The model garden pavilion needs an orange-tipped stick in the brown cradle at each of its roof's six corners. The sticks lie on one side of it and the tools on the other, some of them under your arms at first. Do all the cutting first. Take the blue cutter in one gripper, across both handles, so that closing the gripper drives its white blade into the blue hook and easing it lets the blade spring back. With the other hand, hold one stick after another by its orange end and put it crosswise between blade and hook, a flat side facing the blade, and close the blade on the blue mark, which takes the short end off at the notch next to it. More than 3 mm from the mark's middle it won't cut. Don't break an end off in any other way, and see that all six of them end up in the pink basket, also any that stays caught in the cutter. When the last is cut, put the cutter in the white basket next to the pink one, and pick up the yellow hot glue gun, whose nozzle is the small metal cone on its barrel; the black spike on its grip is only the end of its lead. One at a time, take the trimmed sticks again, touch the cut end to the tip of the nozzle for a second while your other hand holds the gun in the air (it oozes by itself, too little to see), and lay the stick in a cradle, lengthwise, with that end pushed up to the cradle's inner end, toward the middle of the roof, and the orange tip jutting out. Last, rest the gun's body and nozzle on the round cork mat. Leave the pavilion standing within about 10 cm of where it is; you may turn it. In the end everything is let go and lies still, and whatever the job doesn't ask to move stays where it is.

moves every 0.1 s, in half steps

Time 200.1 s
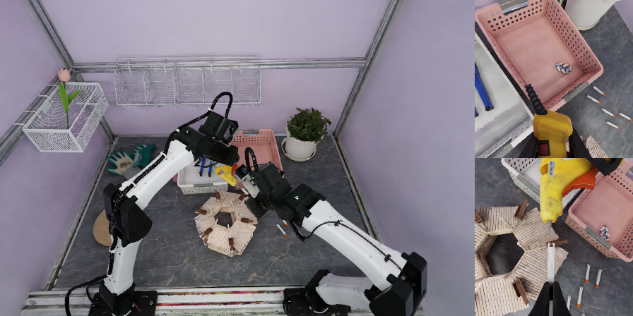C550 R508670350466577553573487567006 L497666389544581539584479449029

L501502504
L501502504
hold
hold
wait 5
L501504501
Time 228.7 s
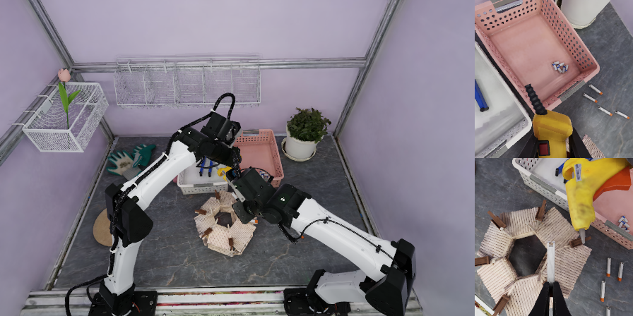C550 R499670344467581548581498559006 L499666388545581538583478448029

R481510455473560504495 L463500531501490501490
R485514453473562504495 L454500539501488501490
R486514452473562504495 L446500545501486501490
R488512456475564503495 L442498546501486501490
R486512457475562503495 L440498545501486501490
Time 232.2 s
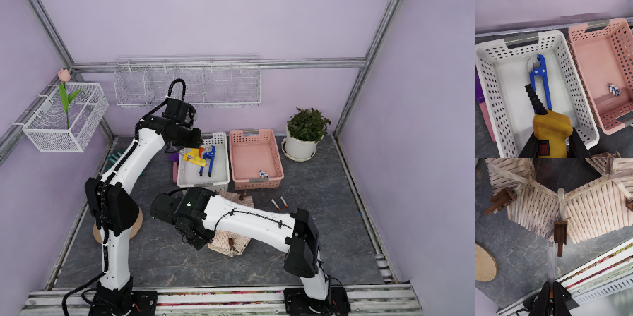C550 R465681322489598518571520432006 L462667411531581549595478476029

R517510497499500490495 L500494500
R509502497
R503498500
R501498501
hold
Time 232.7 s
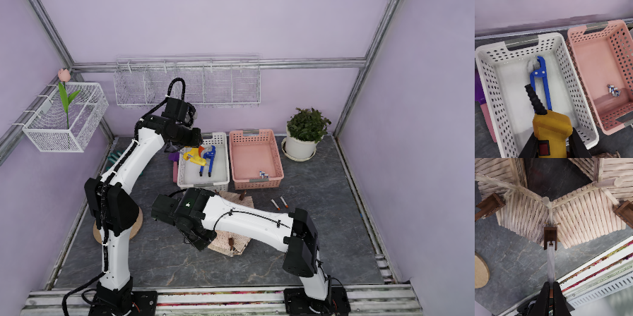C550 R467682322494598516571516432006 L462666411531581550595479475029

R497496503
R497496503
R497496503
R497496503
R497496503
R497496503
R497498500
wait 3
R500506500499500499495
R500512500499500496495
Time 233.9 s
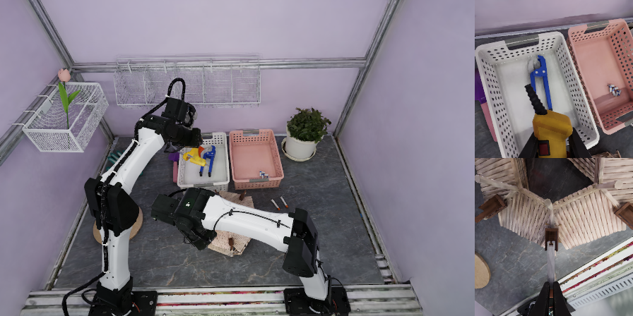C550 R467682322494598517571516432006 L462667411531581550595479475029

R500516500
R499520499497500494495
R500518500497500494495
R500518497497500494495
R500512497
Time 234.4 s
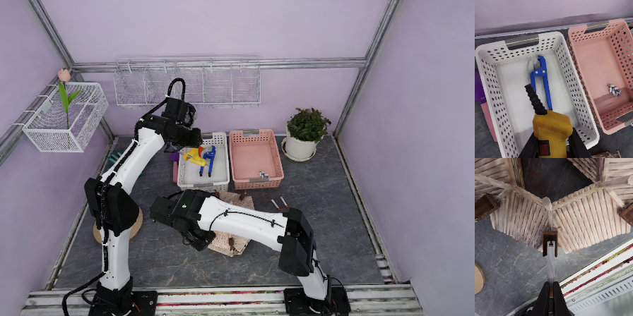C550 R467685322497599516572513432006 L462667411531581550595479475029

R501506499
R504504501
R507504504
R508506506
R511506509
R511506506
R508506503
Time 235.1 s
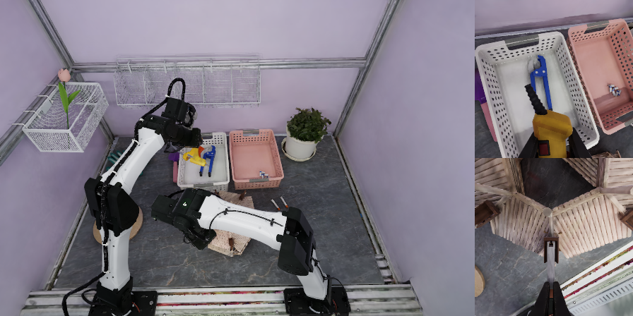C550 R468686323498599516571513431006 L462667411531581550595479475029

R507504499
R507504499
R507504499
R507504499
R507504499
R507504499
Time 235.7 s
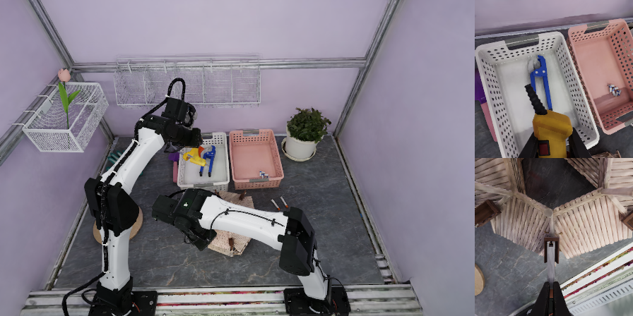C550 R468686323497599516572514432006 L462667411531581550595479475029

R506504497
R506504497
R504504499
R504504499
R503502497499500499523
R500500497499500499523
R500482497501500504517
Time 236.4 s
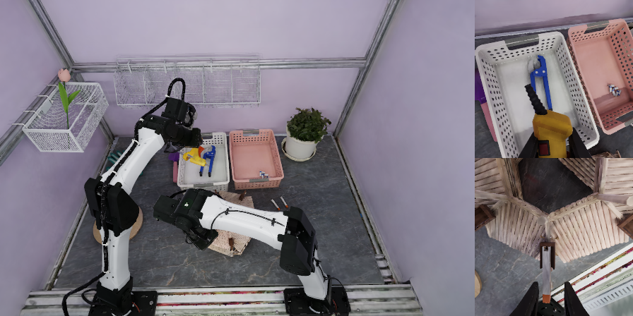C550 R469687323498599516572512432028 L462667411531581550595479475029

R496460496504500513500
R490444490504500516500
R485428484507500518500
R478412474506498517500
R472402469506496517500
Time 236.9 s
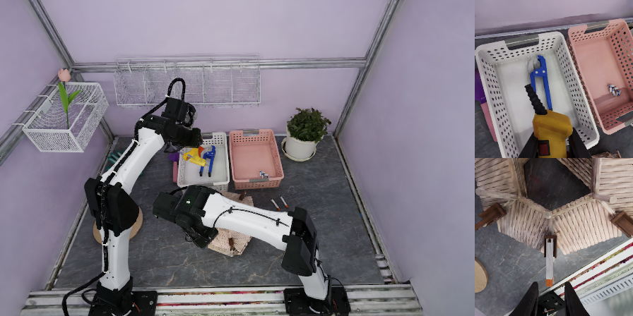C550 R468680323494598517572516432028 L462667411531581550595479475029

R503406472507484516500
R540424480507472510500
R575452488506464506500
R582458492507456510500
R566466496507460513500
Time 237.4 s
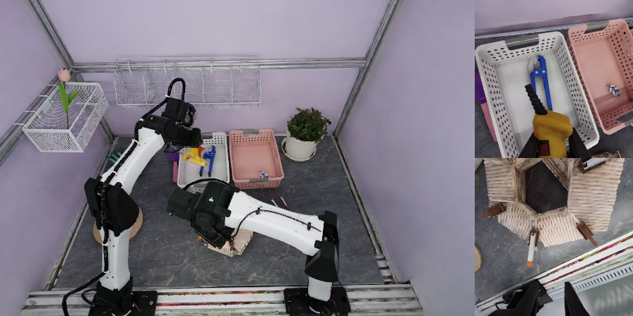C550 R481672319491598517582517445028 L462667411531581550595479475029

R552472499508458517500
R547480499508456517500
R548482500508456517500
R551476500510458518500
R552474502513458518500
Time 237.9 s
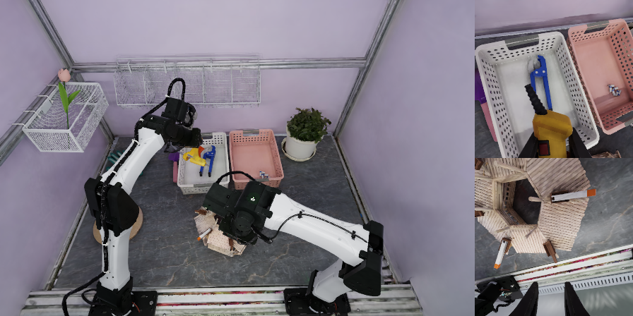C550 R498672319486598516592519465028 L462667411531581550595479475029

R557478500513458518500
R531478500511466517500
R530480502513468516500
R538482502514470514500
R557486500515468513500
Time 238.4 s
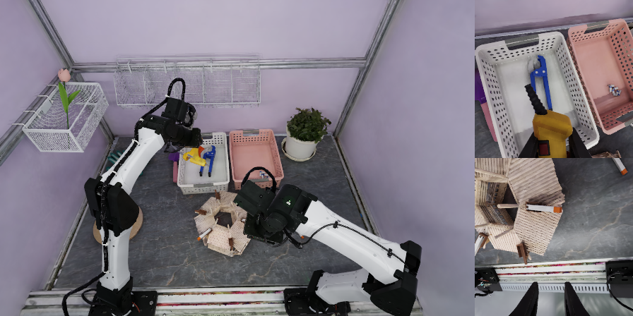C550 R512672319481597517596522481028 L462667411531581550595479475029

R542478503515474516500
R541482507518474513500
R545494512518476510500
R558502519520478509500
R535492516520480511500
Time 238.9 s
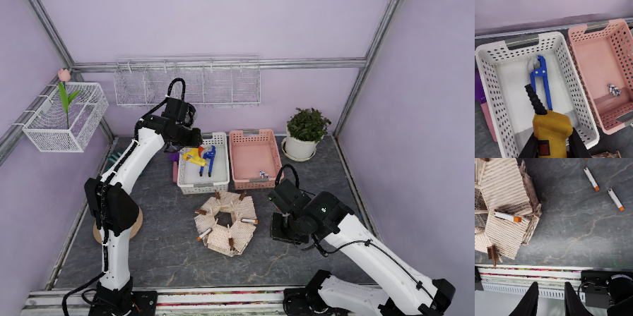C550 R528674320479595522596524489028 L462667411531581550595479475029

R522500528524478510500
R517516543524478507500
R526530558528482506500
R511512554528482509500
R501510558532476507500
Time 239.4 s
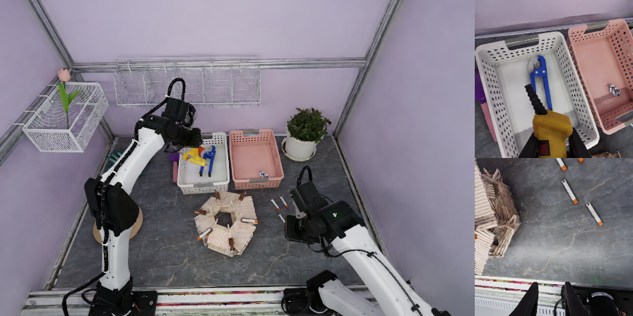C550 R538683324480595526597522495028 L462667411531581550595479475029

R497516565537472506500
R505534571537472503500
R500518565535476505500
R491514573540468503496
R487516581544462502500
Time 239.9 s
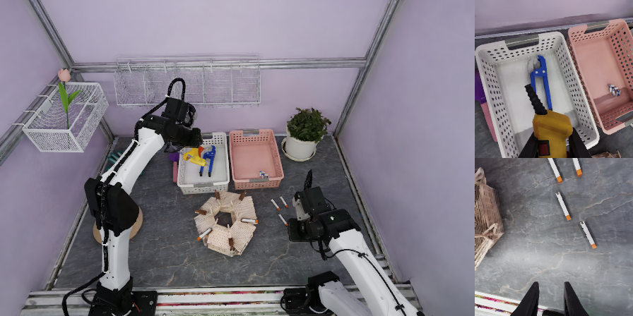C550 R543695330480593531598518508026 L462667411531581550595479475029

R488520579541462502500
R489524583541462499500
R485518588544460499500
R485516585542462497500
R482494573538470502500
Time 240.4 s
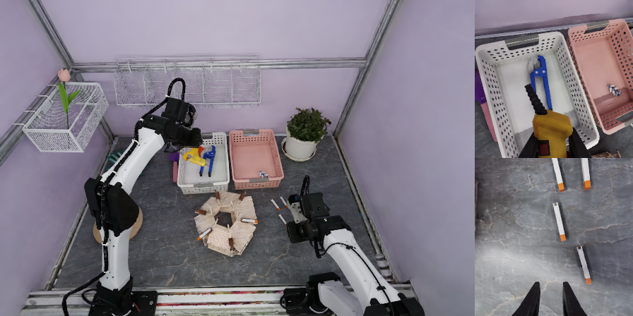C550 R545708337479591535595512527025 L462667411531581550595479475029

R481484572538472502500
R481482569537476503500
R484490561533478502500
R484490555530480502500
R484484555528482503500
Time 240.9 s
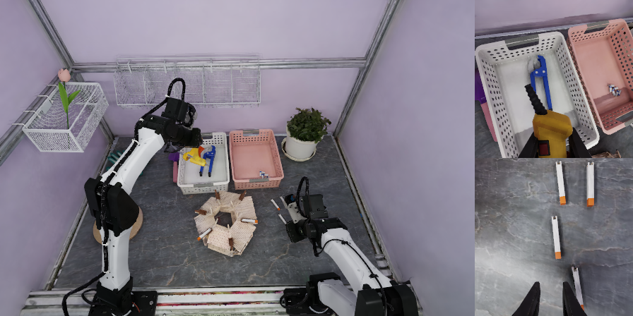C550 R546712342477589540592506539025 L462667411531581550595479475029

R484478552527484504500
R484478549524486504500
R484480547524486504500
R483484545524486504500
R484482544523488506500
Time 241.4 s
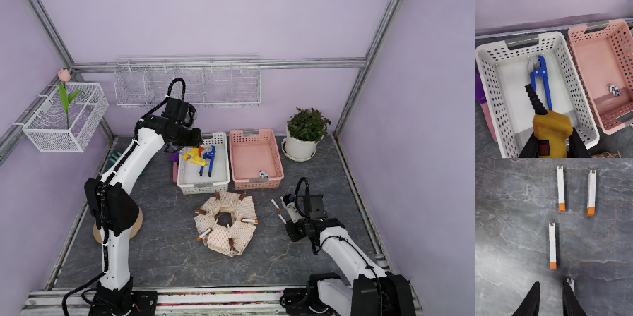C550 R546715344477588542590503544025 L462667411531581550595479475029

R484476541521490507500
R483470539521492507500
R481468535518494507500
R481470532517494509500
R481470532516494507500
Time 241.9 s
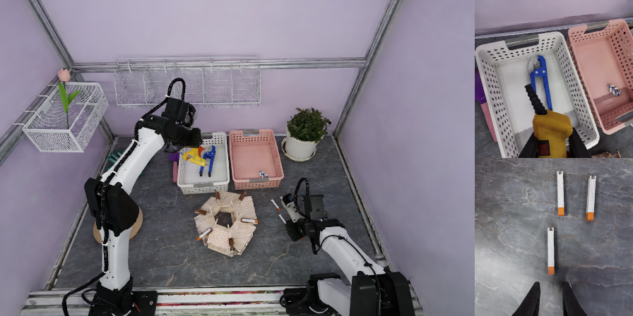C550 R546715346475586544589502546025 L462667411531581550595479475029

R484472530516496507500
R488476525513496504500
R493480518508498503500
R496484513
R499492507
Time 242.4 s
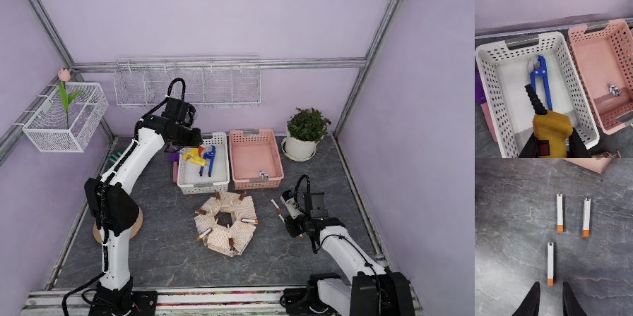C550 R545712349472583549588501547025 L462667411531581550595479475029

hold
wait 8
R499516496
R497532494
R497542494
R500546494
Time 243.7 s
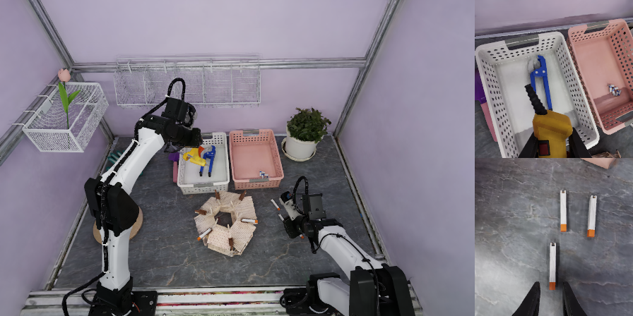C550 R544715349472583548588502548025 L462667411531581550595479475029

R500536500
R500528506
R501518504
R503512503
R503508500
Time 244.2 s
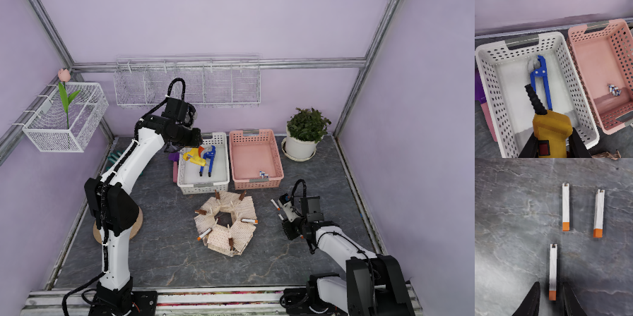C550 R543719350472583549587501549025 L462667411531581550595479475029

R503508497
R504510493
R504510493
R504510493
R503506497500502500476
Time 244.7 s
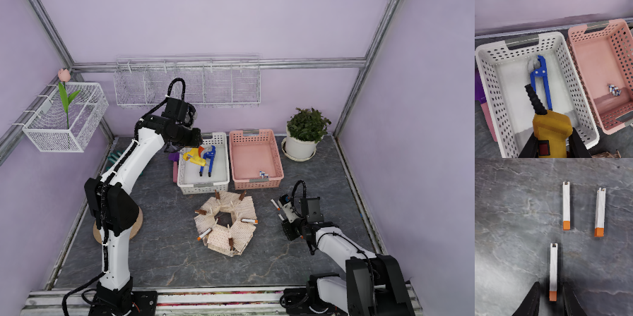C550 R543719350472582549587501549016 L462667411531581550595479475029

R504504499500502500476
R504504496497502500493
R504504496497502500495
R504504496497500500495
R501504496497500500495
R501484496 L506500497
R500462494 L510502496
R500438497 L524500490500506500490
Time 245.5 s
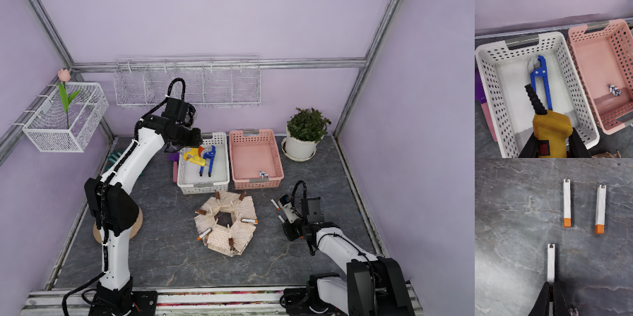C550 R543718348472583548588502548006 L462667411531581550595479475029

R497416506 L537500483500508500490
R493404516506500497495 L550500476500512500490
R490404513503500494495 L555500474500512500490
R489410508501500493495 L551500475500512500490
R486408506501500493495 L548500475500512500490
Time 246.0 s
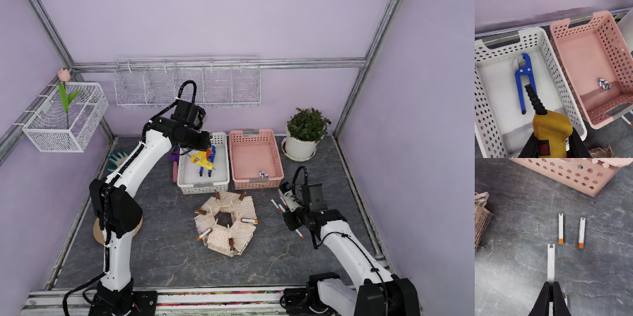C550 R542701352473582550587499549006 L472667407534581548593479469029

R486408506503502494495 L550500474500512500490
R483402506503502494495 L551500472500512500490
R477400505506500494495 L555500468500512500490
R475402503506498494495 L554500466500514500490
R473408501504496493495 L553500468500514500490
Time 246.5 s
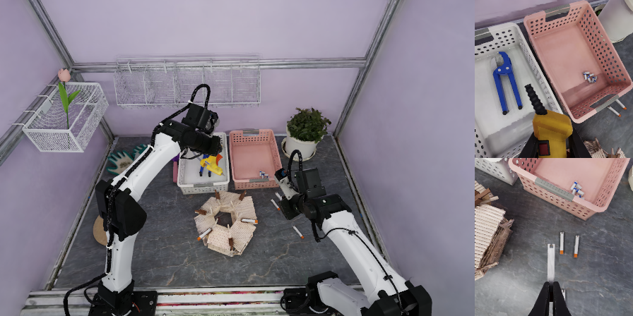C550 R537683354474581553586494551006 L482667400538581545589479461029

R456430493503492494495 L548500469500512500490
R441448485506486494495 L545500469500510500490
R428462478506482494495 L544500471500510500490
R425464484507482496495 L540500472500510500490
R428460492510484499495 L533500476500508500490
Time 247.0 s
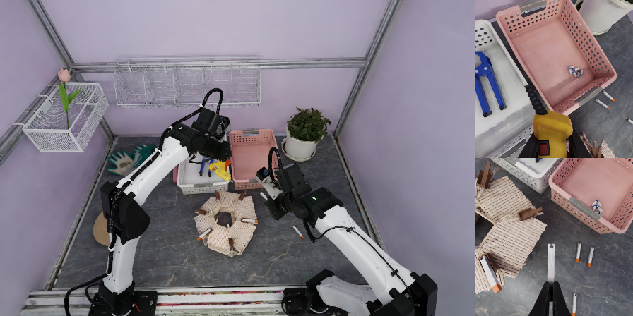C550 R522676349470582549577491563006 L491667394542581541586479454029

R436460498511486500495 L527500482500506500490
R456464501511492503495 L518500487
R462466510511496503495 L513500490499504499490
R465468515510500504495 L510502493
R462468518510500504495 L509502494
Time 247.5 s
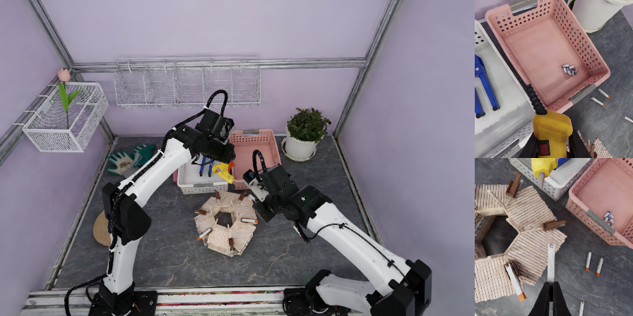C550 R514675348468582547572489568006 L494666392543581540585479452029

R465468518511500506495 L509500494
R469466520511502506495 L510502493
R474464520513502507495 L510500493
R476464521513502507495 L507500496
R476466521513502507495 L506502497
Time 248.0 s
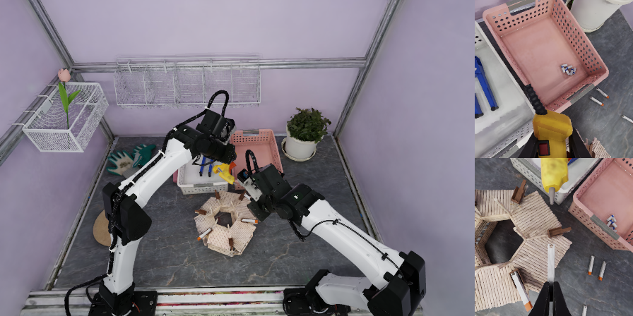C550 R511675348468582547572489568006 L495666392543581540585479451029

R472466522511502506495 L504502499
R472464522510502507495 L504502499
R477466520510502507495 L504502499
R483466517511502509495 L504502499
R486468514511500506495 L501504499
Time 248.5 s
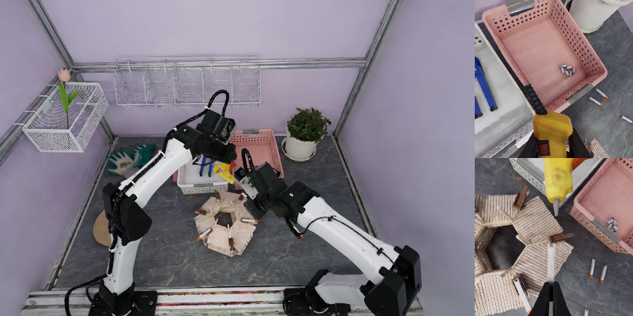C550 R508675349469582548573489568006 L495666391544580540585479451029

R486468514511500506495 L501504499
R487468515511500506495 L500506500
R487468515510500507495 L500506500
R490472513510500507495 L500506500
R493484507507500504495 L500506500
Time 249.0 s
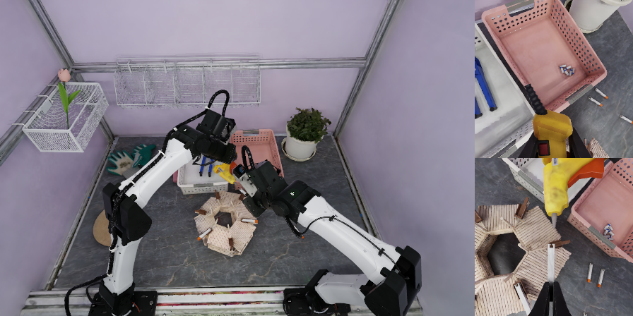C550 R507672351467579551573488567006 L495666391544580540585479451029

R497494503 L500506500
R499496501 L500504500
L500504500
L500504500
L500504500
L500504500
L500504500
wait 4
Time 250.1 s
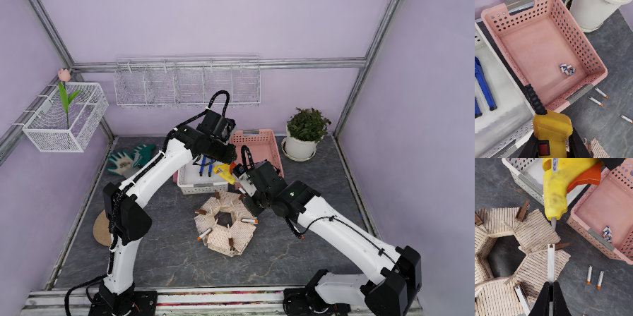C550 R507671351466579552573487567006 L495666391543581540585479451029

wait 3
R504498501 L503498497501502499490
R507498504 L506498494
R507498504 L509498492
R504498501 L513498490500504500490
L511498492
L509498492
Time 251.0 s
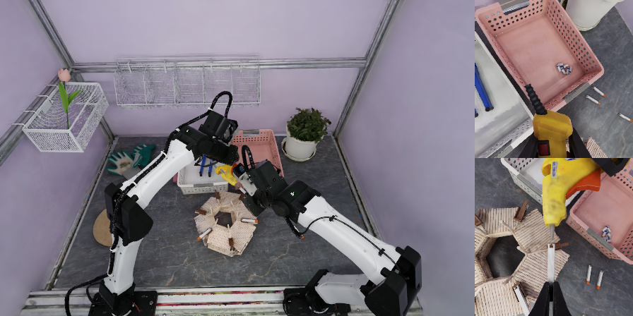C550 R507671352466579552573487567006 L497666390544581539584479450029

L506500494500502500490
L504502496
L504500496500502500490
L504502496
L503502497
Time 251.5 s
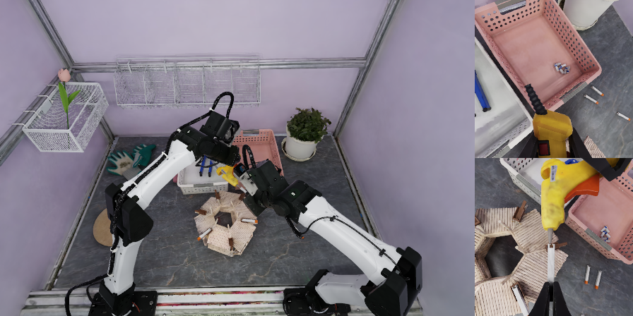C550 R507671352467579552573487567006 L498666389545581539583479449029

hold
hold
hold
hold
hold
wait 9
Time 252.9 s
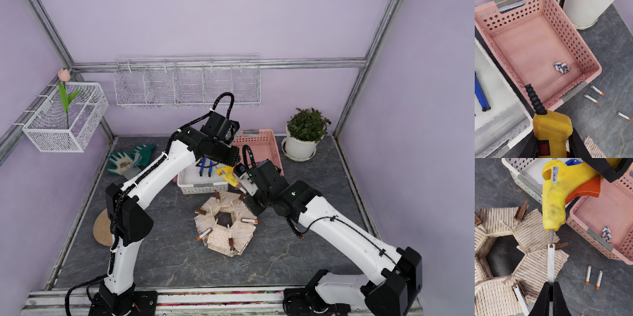C550 R507671352466579552573487567006 L498667389544581538583479449029

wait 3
R507500482497506500495 L497498503
R514500461494510500495 L491498506
R516500434490518501495 L484498513501496499490
R513506414484526501495 L477498517
R515516415480532500495 L474494520503494500490
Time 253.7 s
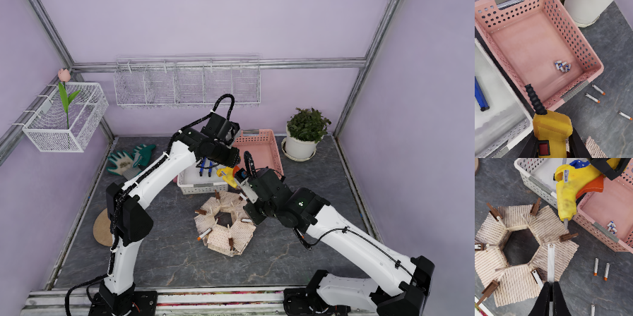C550 R506667342464578551575492565006 L498669389544582538583478449029

R520524418476538496495 L469486525504492499490
R523522418476542496495 L467484527504492499490
R523512418479542496495 L469484525504494499490
R525506420482546498495 L472484520504494499490
R527506420482548498495 L477484517
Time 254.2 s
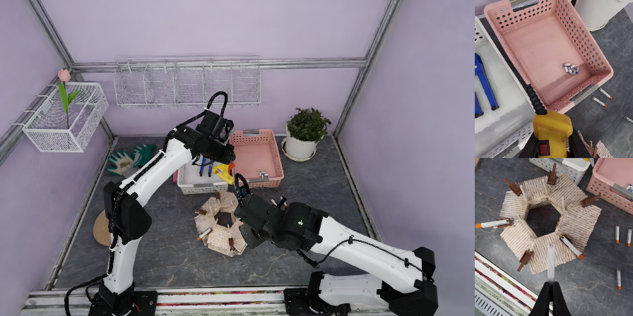C550 R505668323470585544584502554006 L493669393542581540585478453029

R527508425483548497495 L482484513
R510522434482550496495 L486484508
R493538445482554496495 L489484506
R492540466486546494495 L490484504
R484544496489544494495 L490484504
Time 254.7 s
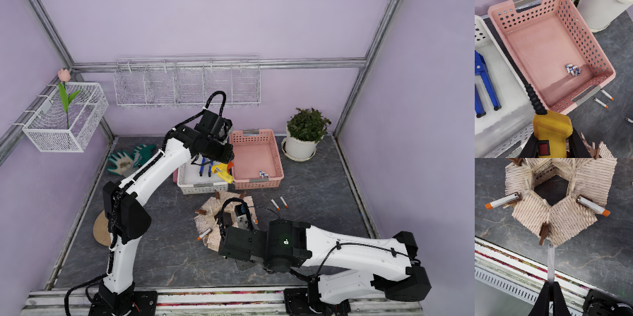C550 R502671309478590538594509533006 L493669394542581540586478453029

R477540517492538497495 L490484504
R469542525492532497495 L491486503
R469538522493526499495 L494486503
R474534517494520497495 L497486500
R482532510494514494495 L500486497
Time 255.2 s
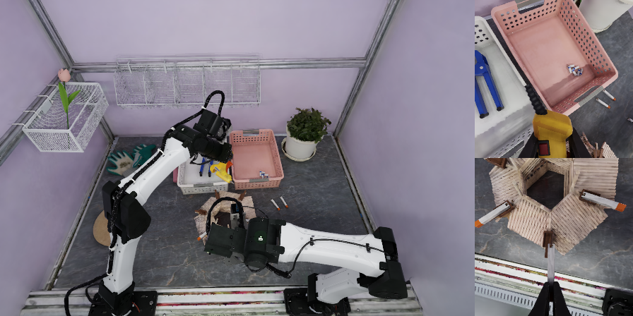C550 R496677312484592536598510518006 L492669394542581540586479453029

R486532508496512493495 L500486497
R490530507496510490495 L500486497
R494526506497508491495 L500488497
R500526506499506490495 L500492497
R503528506499506487495
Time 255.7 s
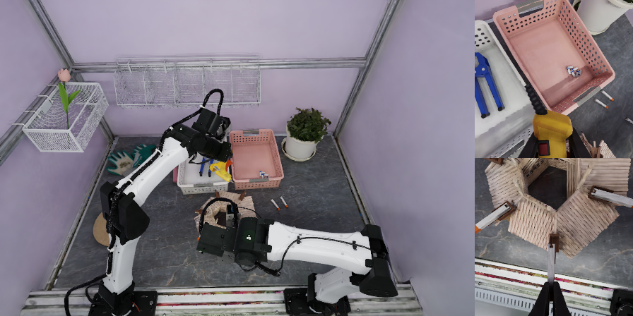C550 R493680312486593534598509515006 L491667394543580541586479453029

R504532504499504484495
R507530504499504484495 L501504501
R507522504500504489495 L501504501
R510516504500504492495 L501504501
R510514504500504492495
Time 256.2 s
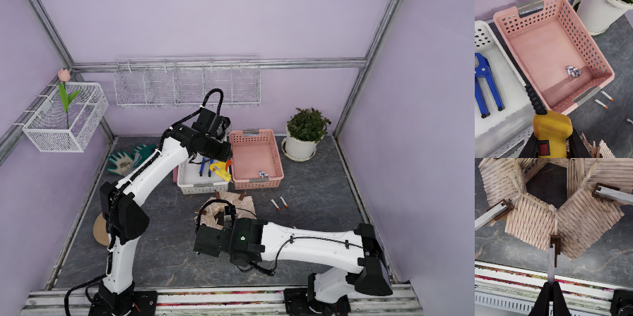C550 R493683313489594534599507515006 L491666394543580542586479453029

R511516503500504492495
R511514503500504492495 L501504501
R508514503500504492495
R508512503500504492495
R508508503501502493495
R510504501
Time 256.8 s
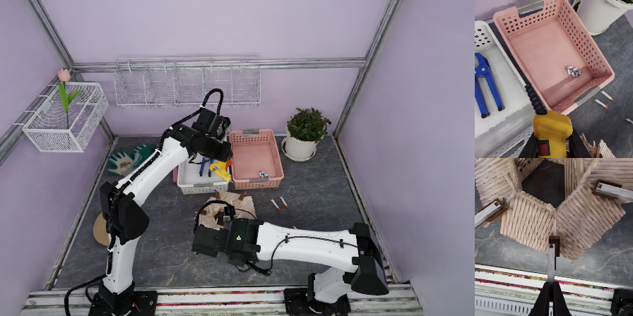C550 R493684313491594533599505513006 L491666394543580541586479453029

R510500501
R508500503
R507500501
R504500501
hold
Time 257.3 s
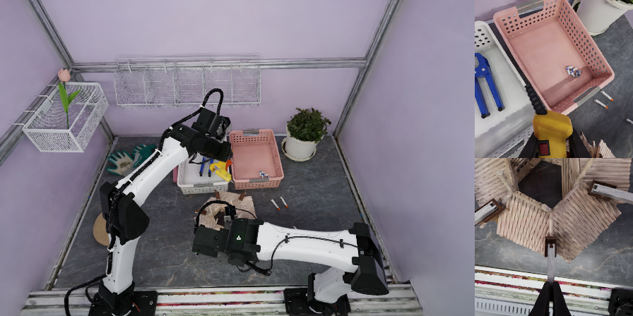C550 R494684313493594534599503513006 L491666394543580542586479453029

hold
L500506500
L500506500
L500506500
L500506500
L500506500
L500506500
L500506500
L500506500
L500504500
hold
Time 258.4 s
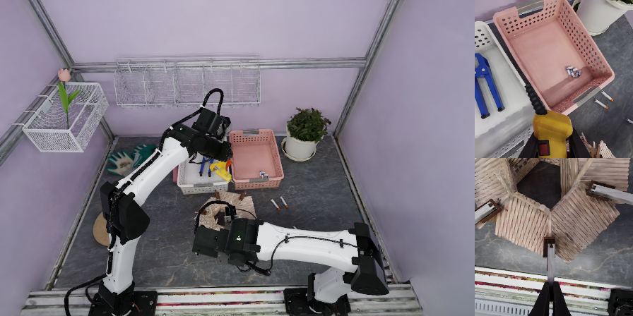C550 R494685313493594534599503513006 L492666394543580542586479453029

hold
hold
hold
R497500500
R496502499
R496502499
R497502500
hold
hold
R496502501
R496502501
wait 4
